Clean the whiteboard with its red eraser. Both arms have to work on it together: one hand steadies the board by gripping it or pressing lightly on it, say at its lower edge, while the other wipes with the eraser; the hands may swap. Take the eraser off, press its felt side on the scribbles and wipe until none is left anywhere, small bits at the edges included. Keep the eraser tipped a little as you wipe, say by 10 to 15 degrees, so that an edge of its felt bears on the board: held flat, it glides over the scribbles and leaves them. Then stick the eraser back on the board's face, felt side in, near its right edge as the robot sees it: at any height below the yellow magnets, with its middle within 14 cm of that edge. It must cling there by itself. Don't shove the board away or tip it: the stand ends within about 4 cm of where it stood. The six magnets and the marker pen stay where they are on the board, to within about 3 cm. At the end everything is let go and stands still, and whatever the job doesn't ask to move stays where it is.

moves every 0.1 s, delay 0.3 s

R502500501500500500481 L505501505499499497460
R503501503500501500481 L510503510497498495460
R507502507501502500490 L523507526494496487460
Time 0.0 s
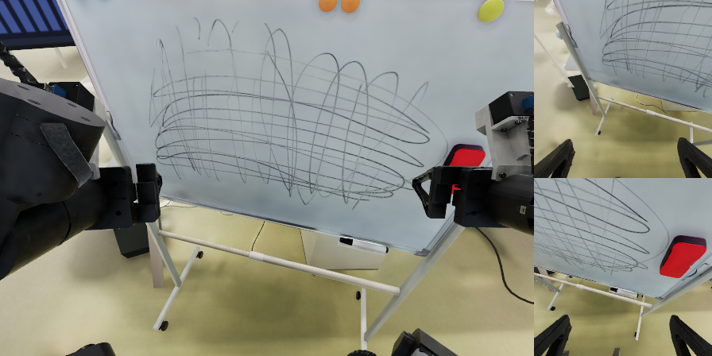C543 R567564320498555583600501501089 L452561316494554584600499508084

R511504510501503500500 L534510540492494480460
R516507514501504500500 L542514558490491470460
R519508516502505500500 L547515570491490463475
R521508518502505499500 L542517579492489458493
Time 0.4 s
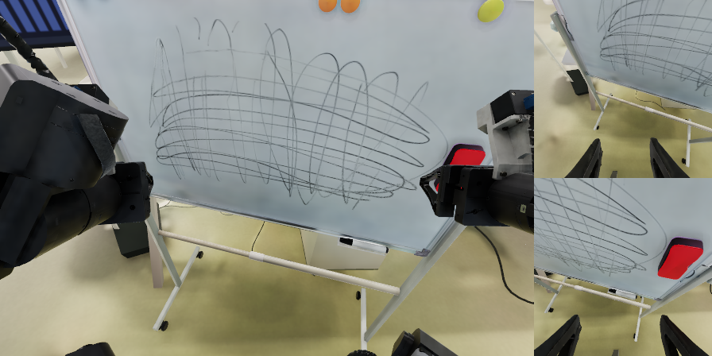C543 R569564322500554584600500499075 L457567324492563577599493515016

R521507518503506499500 L537517582494489456500
R522505518504506499500 L521521578495487452500
R522506519504507499500 L510524574496486450500
R522505519505507499500 L491532562496485449500
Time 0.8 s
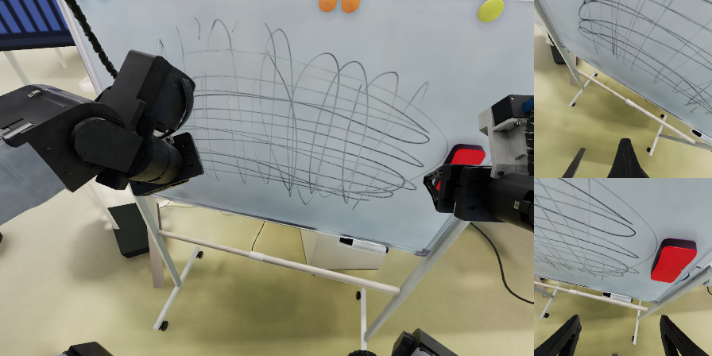C543 R574567327504553585600500495075 L464581348503577564587467536000

R522505519505507499500 L479540553496486449500
R521505517505507498500 L468546544496488451500
R519504516505506498500 L464544544497490454500
R518503515505506498500 L461540542500492456500
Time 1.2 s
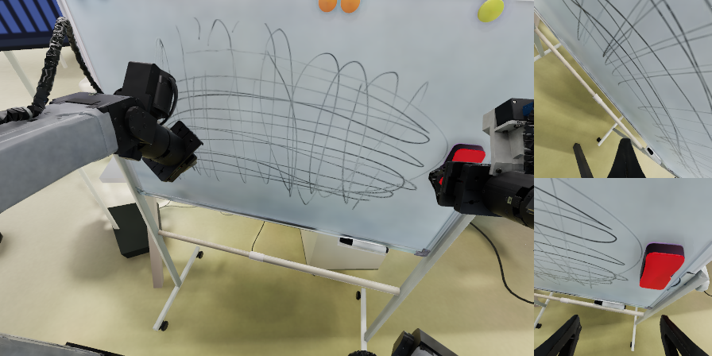C543 R579570331509551586599500490075 L457594365521577561558440555000

R517502514505506499500 L458538539502493459500
R516503513505505499500 L454538532503494460500
R515503512505505499500 L451538528504494462500
R514503511505505499500 L452534530505495464500
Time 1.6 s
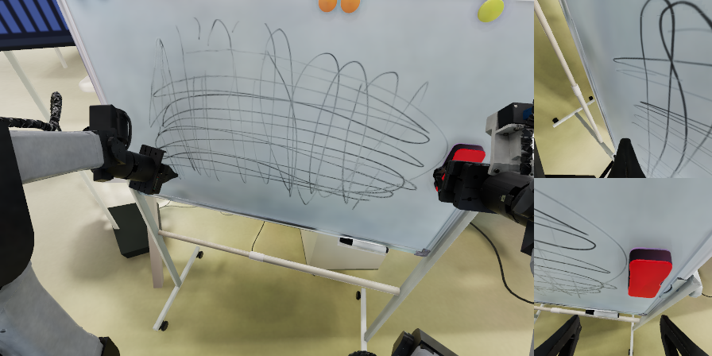C543 R584572335514548587599499484075 L439615376541568560517429568000

R514503511505505499500 L453528534507496466500
R512502510505505499500 L463521537508497471500
R510502509504504499500 L472518537508498474500
R508500507504504499500 L480514528507499477500
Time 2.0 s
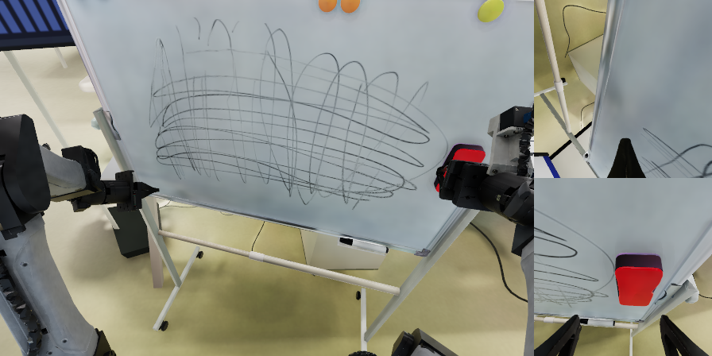C543 R588575339518544588598500480075 L418636384556550566479432570000

R508499506503503499500 L482511520506500480500
R506500505503503500500 L487506510504501484500
R505501504 L488502504504501488500
R503501502 L493497501503501492500
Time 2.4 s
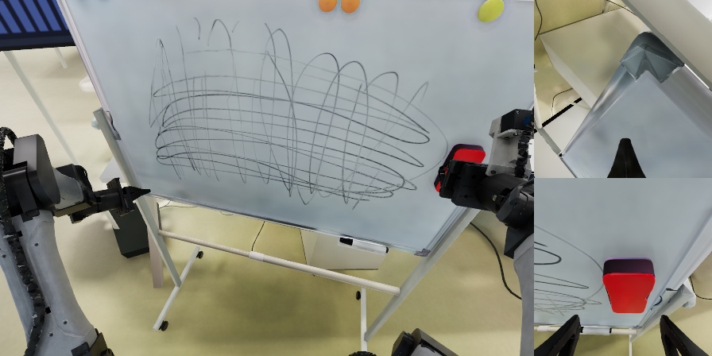C543 R591575340521542588597500477075 L411645392562536570462435566000

R502500502 L499495501503502494500
L501496501503503496500
L501497501502502497500
L501498501502502497500
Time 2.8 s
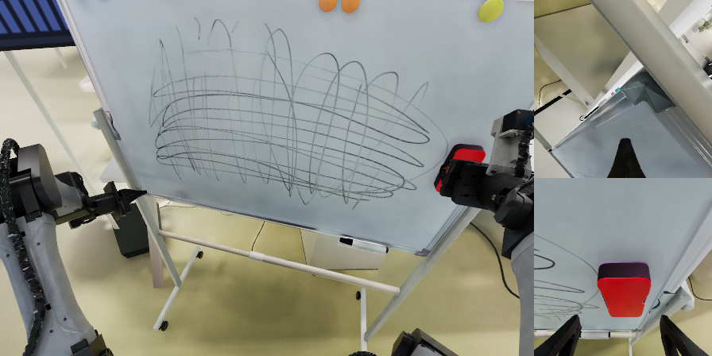C543 R591575341522540589597500476075 L408645393563531571458437565000

L501500500501502497500
L501500500501502498500
hold
hold
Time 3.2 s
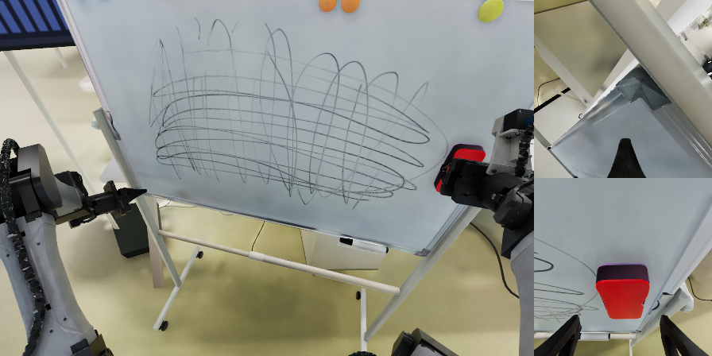C543 R591576341522540589597500476075 L408644393564529571457436564000

hold
hold
hold
hold
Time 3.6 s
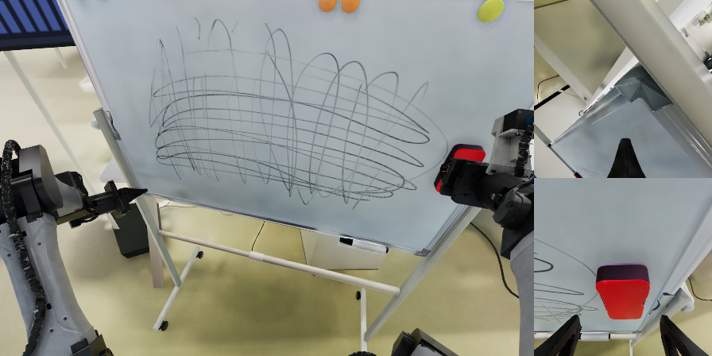C543 R591576341522540589597501476075 L408644393565528571458436564000

hold
hold
hold
hold
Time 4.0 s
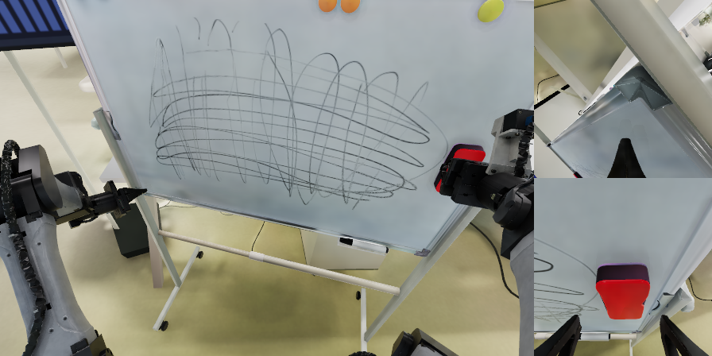C543 R591576341522540589597501476075 L408644393565528570457437565000

hold
R502505505499500498500 L500500503
R505508510499500496500 L500501505
R506510512499500495500 L501501506
R508507511499500495500 L502501506
R508502509500500494500 L503500505
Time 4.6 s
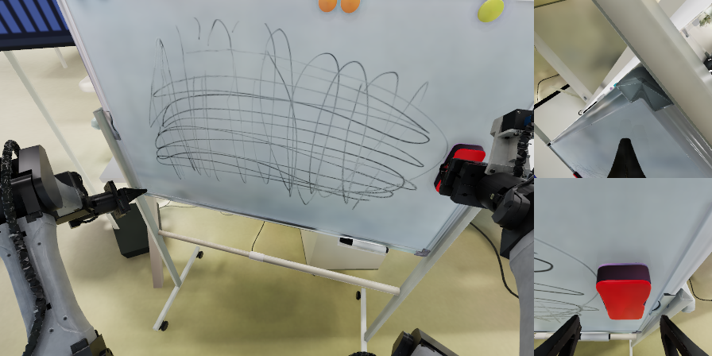C543 R592578343522541588597500476075 L408644394565528571457437564000

R506498506501500495500 L503500504
R504495506502500495500 L501499505
R503495508502500496500 L499498507
R504496509 L498497508
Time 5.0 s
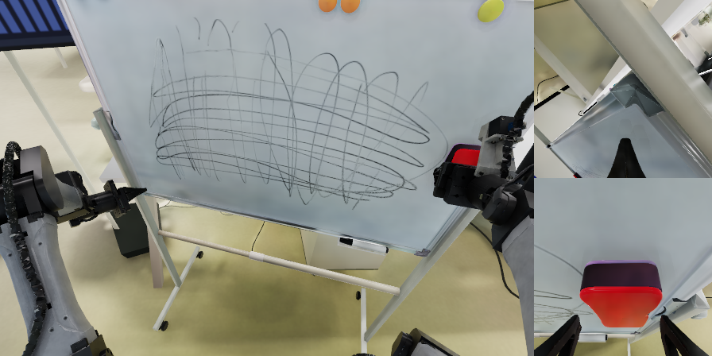C543 R594581346523543587597498476075 L407644394565528571458436564000

R504497509 L498497508
R504495506 L500499505
R503493504 L502501502
R503492502 L503503500498499498500
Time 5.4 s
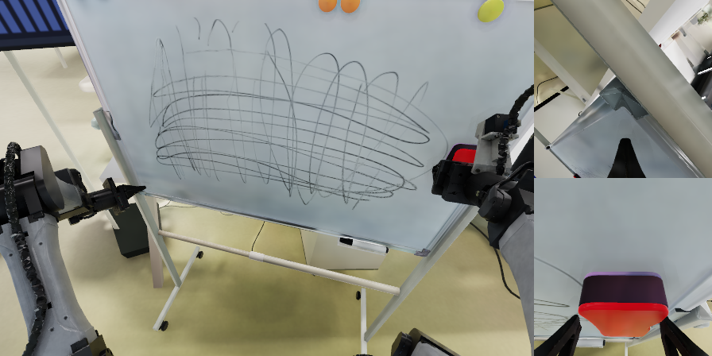C543 R594582348523543587597497476075 L406643396565527571458435563000

R502492502 L503503500
R502493501 L503503500
R502493501 L503503500
R501493501 L503503500
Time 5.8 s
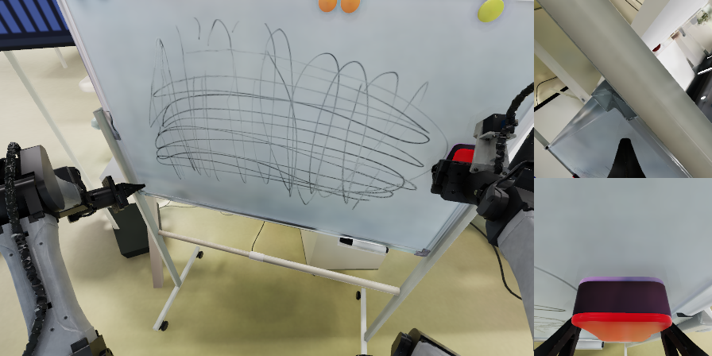C543 R594582349523543587597496476075 L406643397565527571458435563000

R501494501 L503503499
R501494501 L503503499
R501494501 L502502500
R501495501
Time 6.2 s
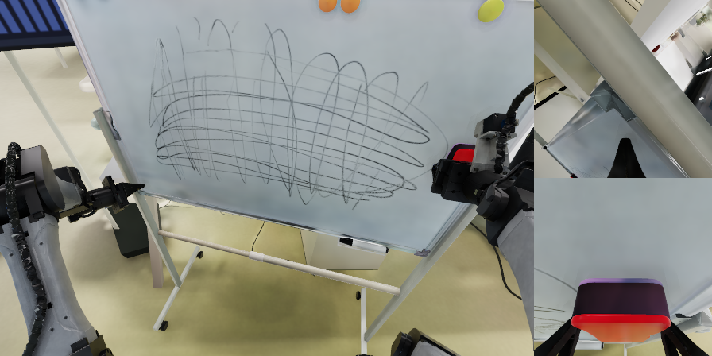C543 R594582349523542588597496476075 L406643397565527571457436564000

R501496501
hold
hold
hold
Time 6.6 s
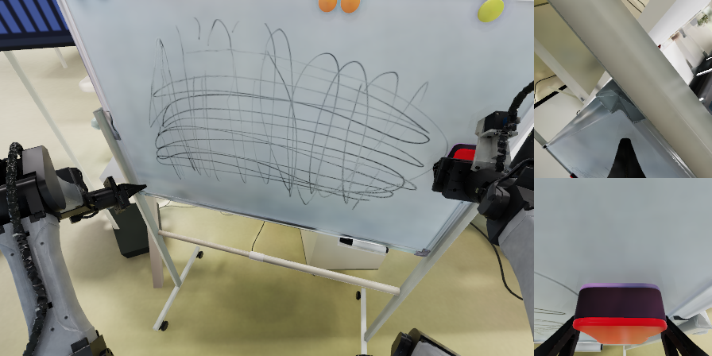C543 R595581349524541588597495476075 L407643397565527571457437564000

R500500500500500501460 L498499502
R500500500500500501460 L496497504
R500500500500500500460 L495496505
R500500499500500500460 L495495505
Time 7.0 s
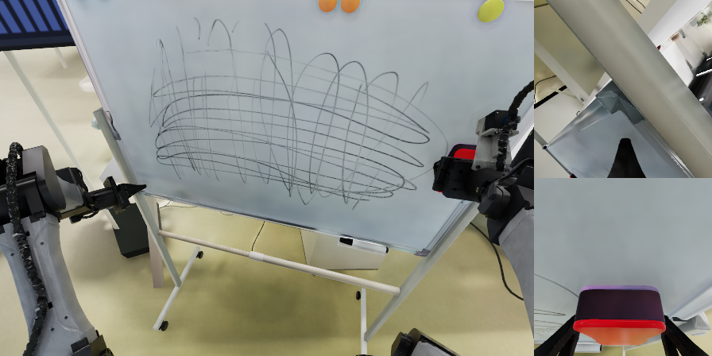C543 R595581349524541588597495476053 L407643397565527571456437564000

R500500499500500500460 L496495504
R500500499500500500460 L497496503
L497496503
L497495503
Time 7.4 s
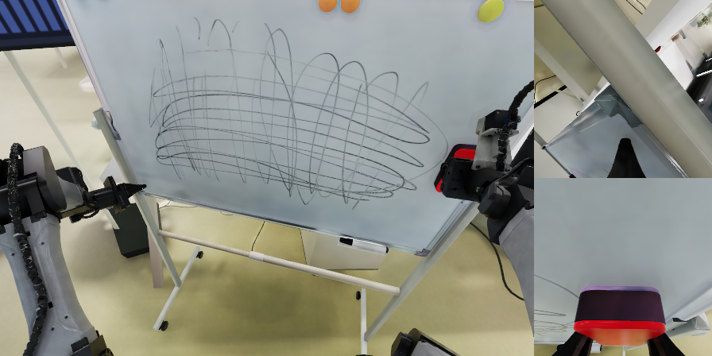C543 R595580349524541588597495476049 L406644397565528571456437564000

L497495503
L497496503
L497496503
L497496503
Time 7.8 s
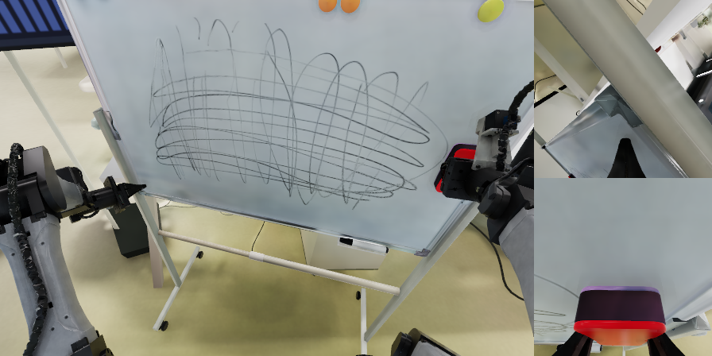C543 R595580349524541588597495476049 L406644397565528571456438565000

L498496503
L498496503
L498496503
L498496503
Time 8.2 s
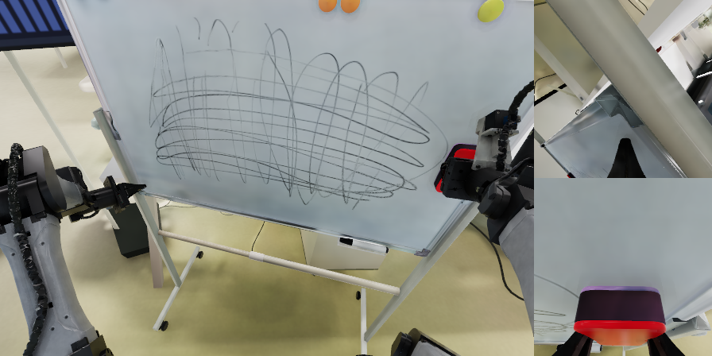C543 R595580349524541588597495476049 L406644397565528570455439565000

L498496503
L498496503
L498496502
L498496502
L499497502
L499497502
L499497502
R492510497498498498490 L500497502
R484519494498495496490 L500497502
R476532494497493495490 L500497502
R471541498496492495490 L500498502
R472542503496493494490 L500498502
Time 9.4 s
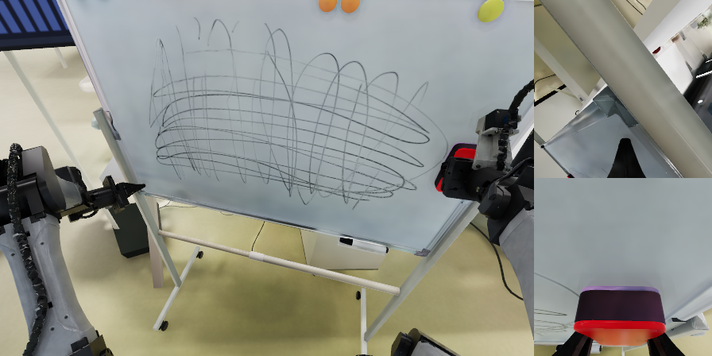C543 R592582348522540589597492479049 L405643398565528571455438565000

R482528504498496494490 L500497502
R485525505500497493490 L500497502
R486522507502497493490 L500497502
R482526508501496493490 L500497502
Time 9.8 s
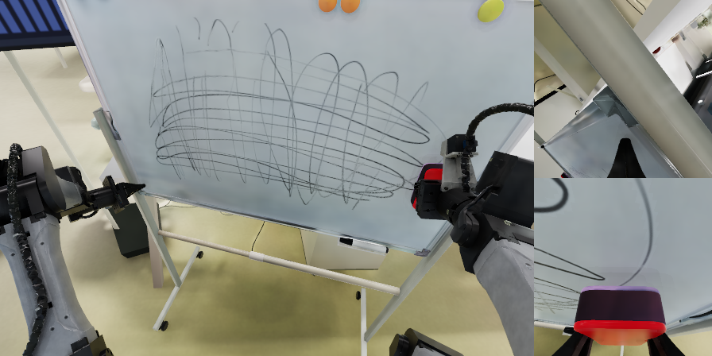C543 R582594348516545588599488488049 L405643398565528571455438565000

R485525507501496494490 L500497502
R492515506501499495490 L500497502
R495512506502499495490 L500497502
R495510507502499495490 L500497502
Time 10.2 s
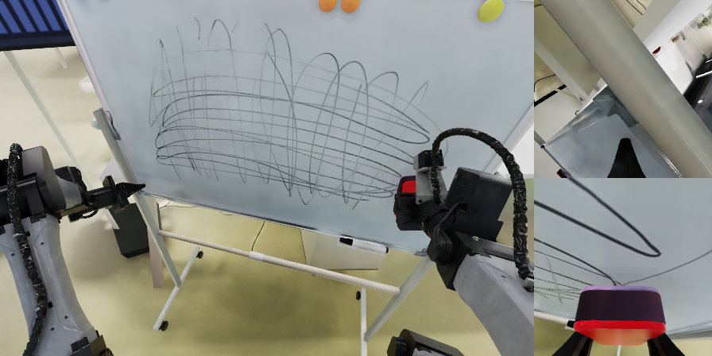C543 R576602349513545588598483494049 L405643398565528571455438565000

R494514507501498496490 L500498502
R495514505500498497490 L500497502
R496512504500498497490 L500497502
R496510504501498497490 L500497502
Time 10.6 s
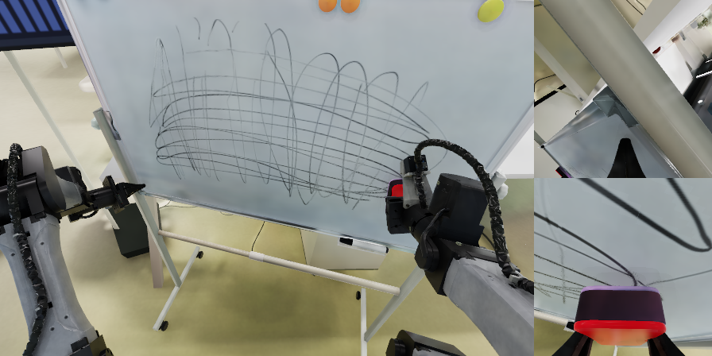C543 R574605351513544589598479496049 L405643398565528571455438565000

R495511504500498498490 L500497502
R496511502 L500497502
R497509502 L500498502
R498508503500499498490 L500497502
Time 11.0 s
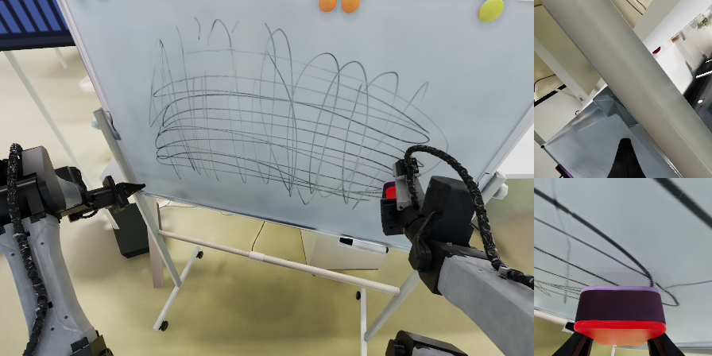C543 R573607352512544589597476499049 L405643398565528571455438565000

R498509502 L500497502
R498509501 L500497502
R499507499 L500498502
R498508499 L500498502
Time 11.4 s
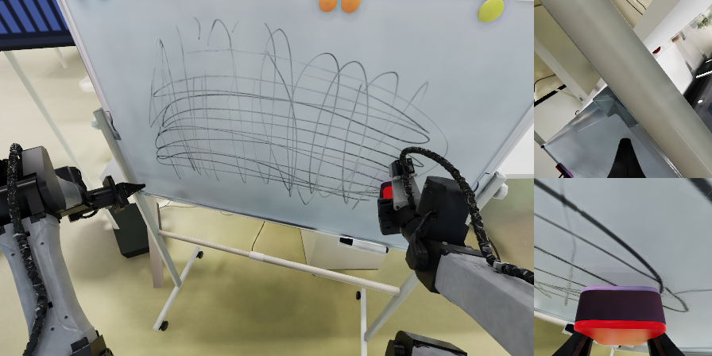C543 R572608353512544589597475499049 L405643398565528571455438565000

R498508499 L500497502
R498508499 L500497502
R499506499 L500497502
R499504499 L500497502
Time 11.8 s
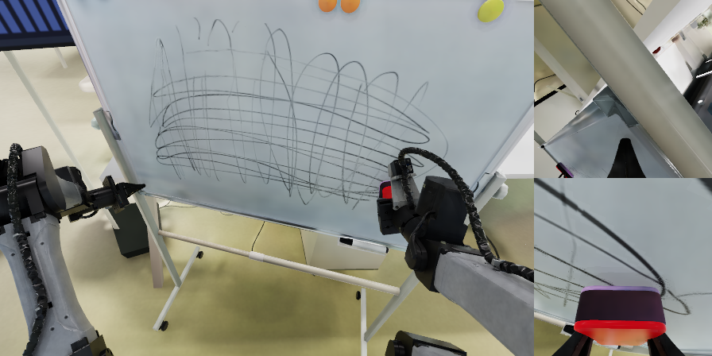C543 R572608353512543589597474499049 L405643398565528571455438565000

L500497502
L500497502
L500497502
L500498502
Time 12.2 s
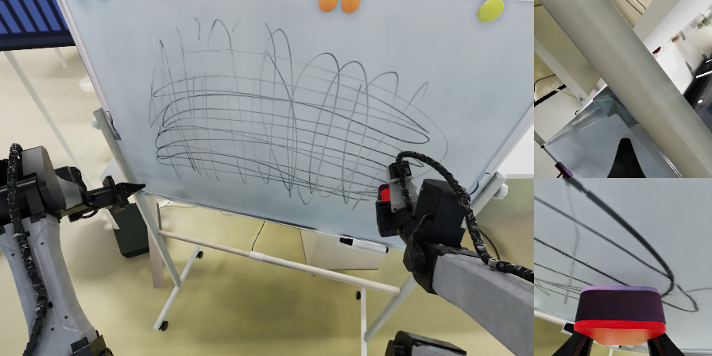C543 R572609353512544589597474500049 L405643398565528571455438565000

R486504504500501503490 L500498502
R472506510501501506490 L500497501
R463508516502501508490 L500497501
R478504514502504507490 L500497500
R483505514504506506490 L500497500
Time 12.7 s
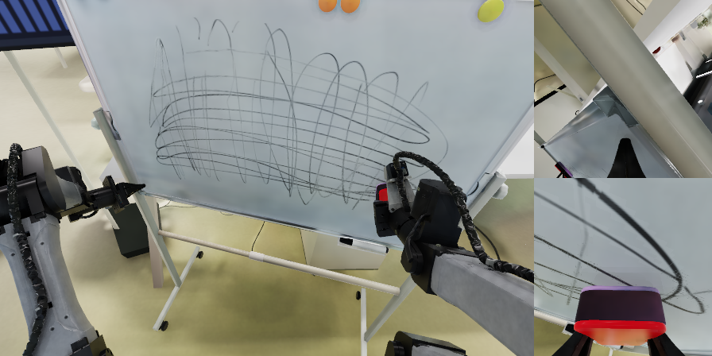C543 R567610354509545589597475503049 L405643398565528571455438565000

R480504516505506506490 L500497500
R471508517506505506490 L500497500
R477501517507504506490 L500497499
R471495523510506508490 L501497499
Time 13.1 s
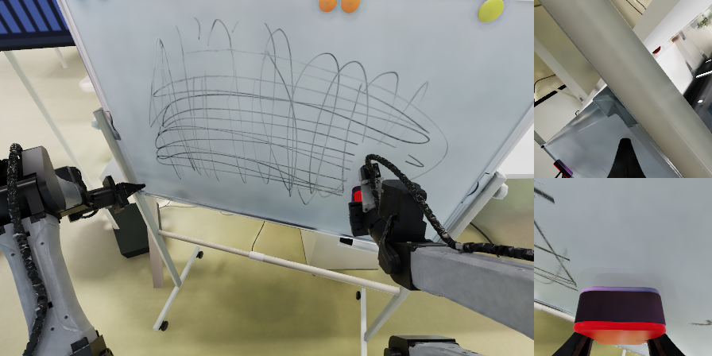C543 R557616357508547588598479503049 L405643398565528571456438565000

R472489523510507510490 L501497499
R469485527511507511490 L501498498
R476484525509506509490 L501498498
R475484524509506508490 L501497498
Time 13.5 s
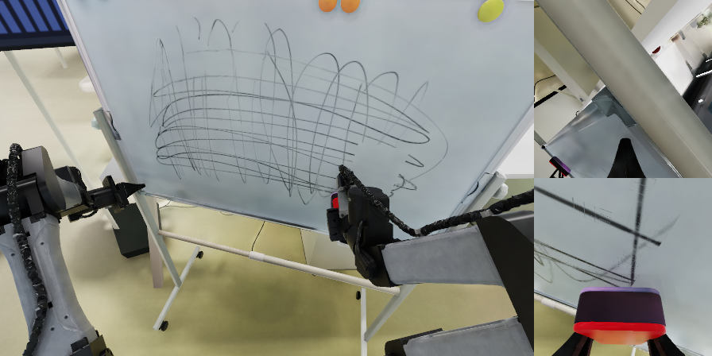C543 R546623359504549587598483505049 L405643398565528571456438564000

R469482523509505507490 L501498497
R459483526509504507490 L502498497
R466481522509504507490 L502498497
R457479528510505508490 L502498497
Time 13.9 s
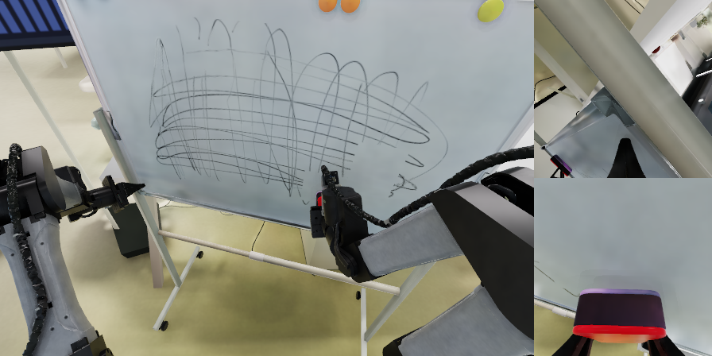C543 R537626362504548587599487503049 L405643398565527571456437564000

R462480524509505508490 L502499496
R465486523506506506490 L503499497
R472485520506505506490 L503500498497500499500
R470484522506505507490 L503502500497500498500
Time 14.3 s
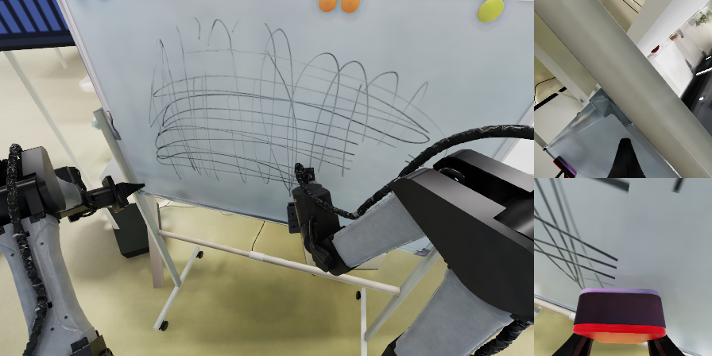C543 R523625366502546589599489503049 L405643398564527572457435563000

R469485523506505508490 L504504501497500498500
R460486523505505508490 L505505502497500498500
R467484518505504508490 L505506503497500498500
R468484519505504507490 L505506503497500498500
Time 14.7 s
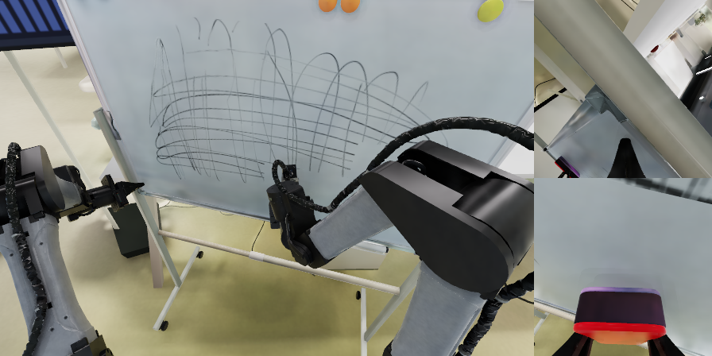C543 R512625369502544590600491502049 L405642398564527572457435562000

R469487517504505505490 L505505503497500498500
R462492520503505504490 L505506503497500498500
R471491520503504504490 L505505503497500498500
R472491518502504504490 L505505502498501498500
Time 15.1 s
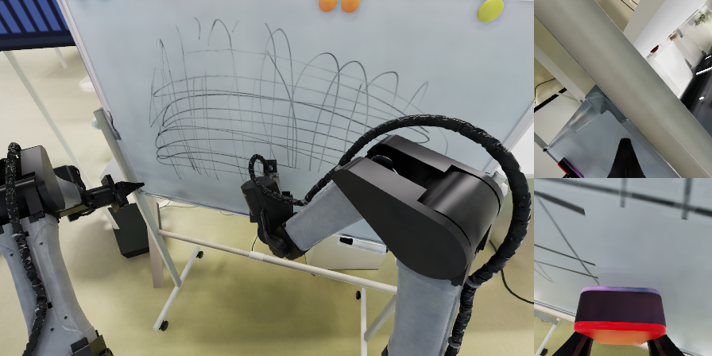C543 R500623372500542591600495502049 L405642398564527572457435563000

R472493516501505502490 L505505502
R463493518502504502490 L505505501
R472494518502504502490 L505505501
R475495518501504503490 L505505502
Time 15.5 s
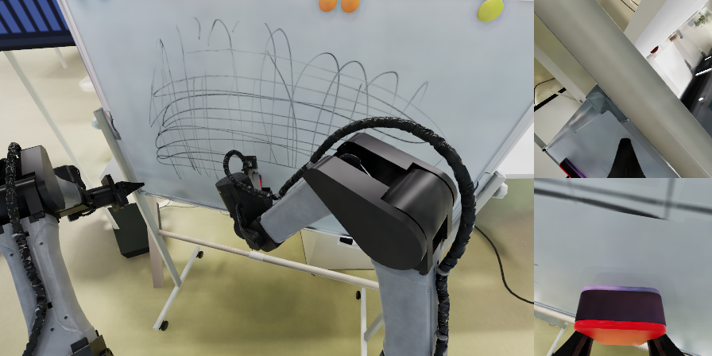C543 R487623375499541591600497502049 L405642398564527572457435563000

R475497520501505504490 L505505502
R465496521502505506490 L505505502
R472495517502504506490 L505505501
R474494515502505507490 L505505501
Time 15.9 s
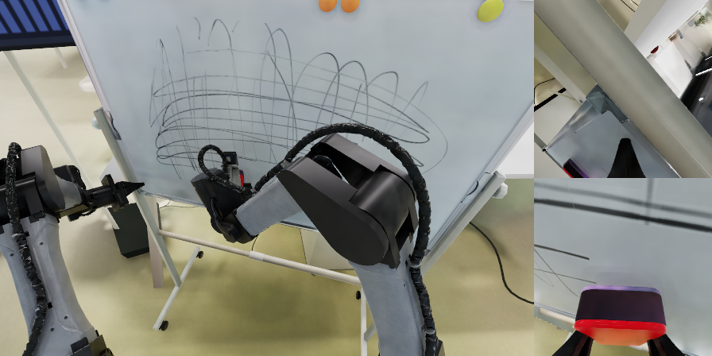C543 R475622378498540591600500503049 L405642398564528572457435563000

R473495516502505508490 L505505500
R464495521503505510490 L504505499
R475497516502504508490 L505505499
R477498517502504508490 L504505499
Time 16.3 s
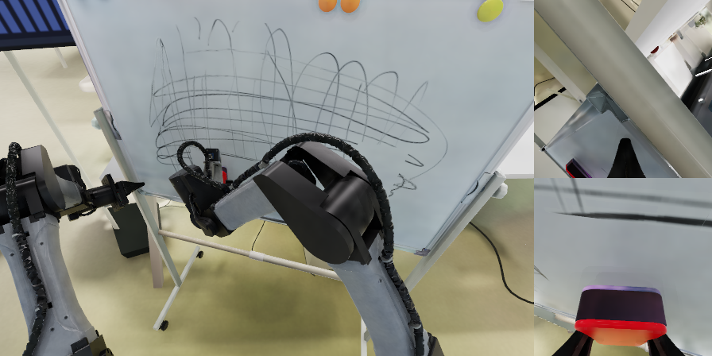C543 R465622381496539592600506502049 L405642398564528572457436563000

R475498515502505508490 L504505498
R465498519503504510490 L504505498
R476499515502504508490 L504505497
R479500516501504509490 L504505497
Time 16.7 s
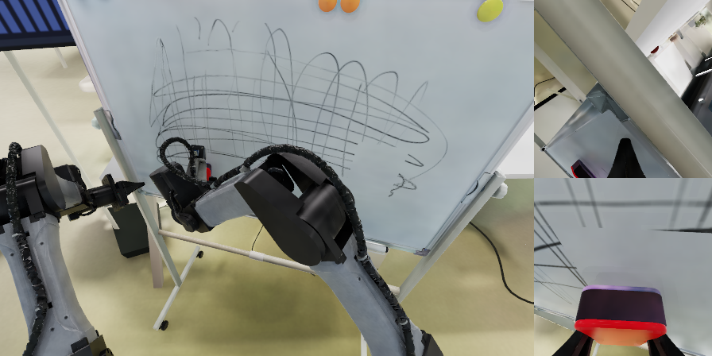C543 R452621385492535593599516502049 L405642398564528572457436563000

R475500515501504510490 L504505497
R466500519503504513490 L504505497
R476502515502504510490 L504505498
R480500514502504513490 L504505498
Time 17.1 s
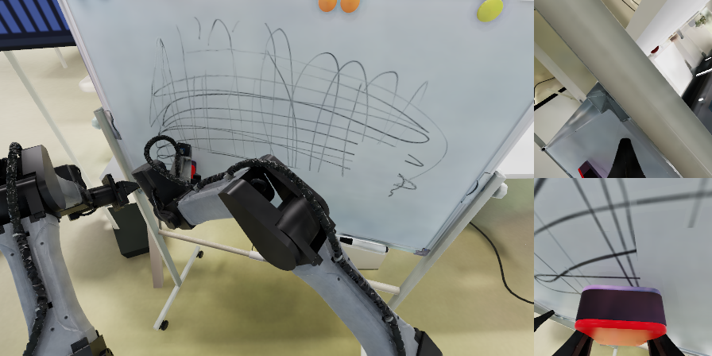C543 R440620388489532594596527502049 L405642398564528572457436563000

R480497515503504517490 L504505497
R477490515504504522490 L504506497
R480488516505503524490 L503505497
R484479516505503525490 L501504496
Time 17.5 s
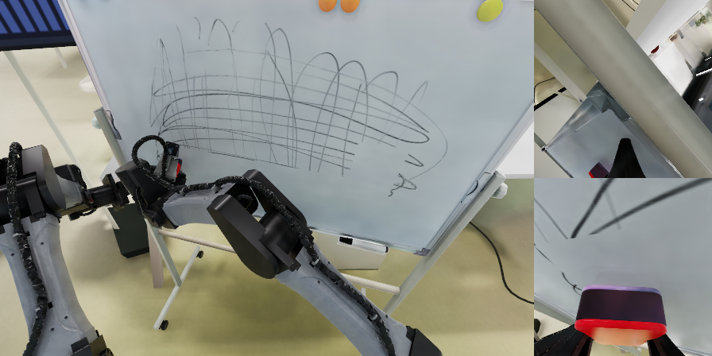C543 R430619390485526595591541503049 L406642398564528572457436563000

R484470515506502527490 L502505498
R491459515505502522490 L501505498
R499452511504502517490 L500504498
R506449511503501512490 L500504498
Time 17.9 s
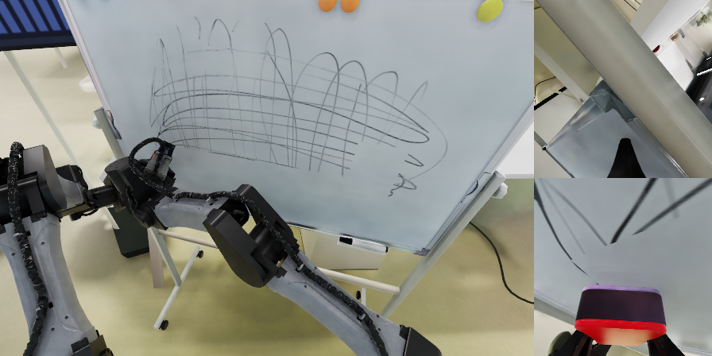C543 R422614393482518597579561504049 L407643398565528571457436564000

R509463512501501507490 L500504498
R512452512502501505490 L500504498
R515437511502501505490 L500504498
R518423511503501505490 L500504498
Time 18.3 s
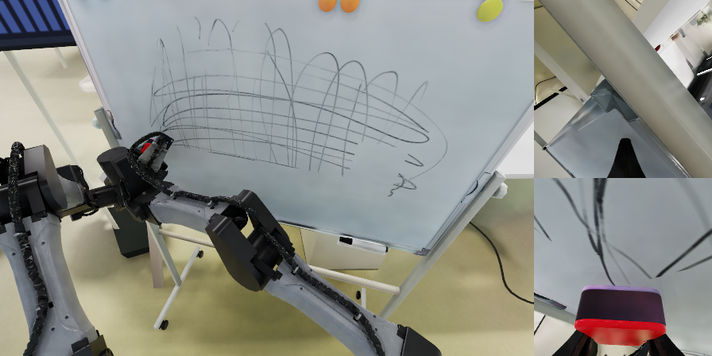C543 R421608393481515597573568504049 L407643398565527571457436564000

R518425511504501506490 L500505499
R517433512504502506490 L501505501
R521435513503501502490 L500504502
R526435511502501497490 L500502504
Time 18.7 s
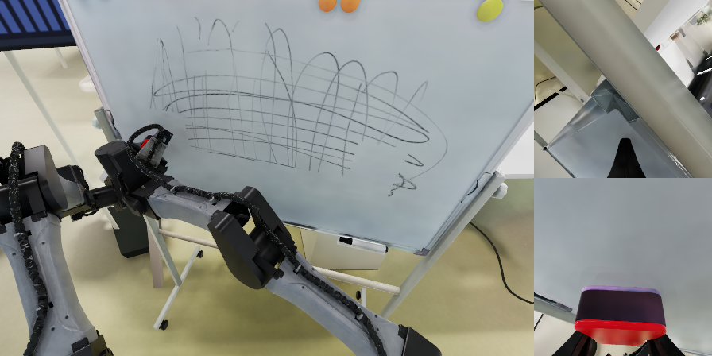C543 R422599393479515597573568505049 L407643398565527571457436564000

R530429509502501494490 L499500506
R529433511503502497490 L498499507
R536449508501502491490 L498498507
R542470508499502484490 L498497509
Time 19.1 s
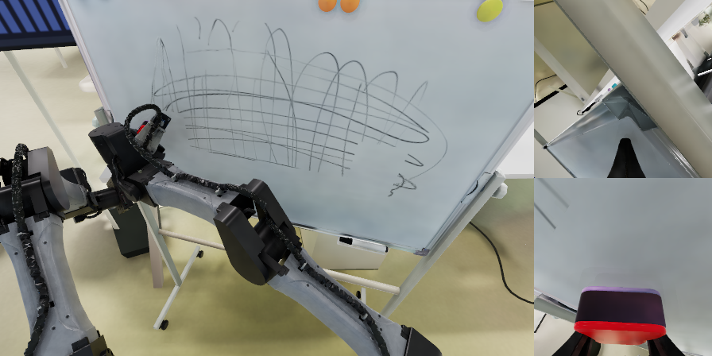C543 R423592393478517596575566506049 L408645398566527570456438565000

R549485506497502477490 L497497510501499503500
R551489507497503475490 L497496510501499503500
R555495506496503474490 L497496509502499503500
R559501506496504474490 L497496508502498503500
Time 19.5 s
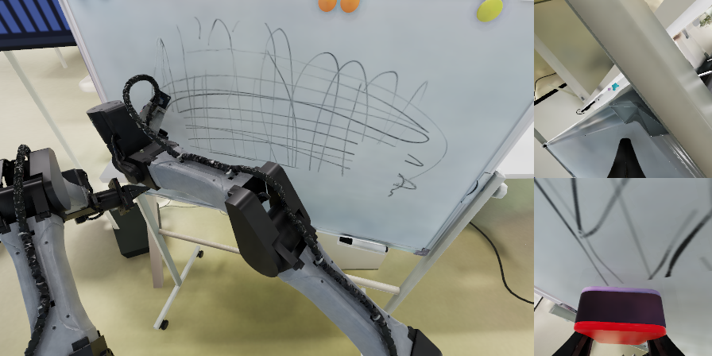C543 R429585391478521595583556507049 L409646398566527570456439565000

R553499510497505480490 L497496508502498503500
R554499511498505483490 L497495507502498504500
R558502510499506484490 L497495506502499504500
R566506509499507484490 L497495505502499504500
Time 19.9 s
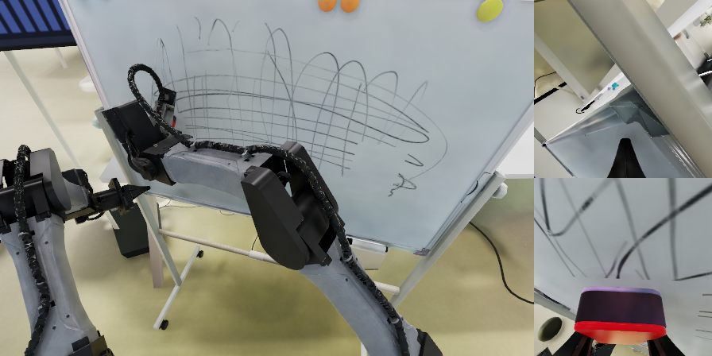C543 R439588389480530593593535508049 L409646398566527570455440566000

R557498511501507488490 L497495505502499504500
R558493513502508490490 L497495505502499504500
R562492511502508490490 L497495505502499504500
R571494509501508489490 L497495504502499504500
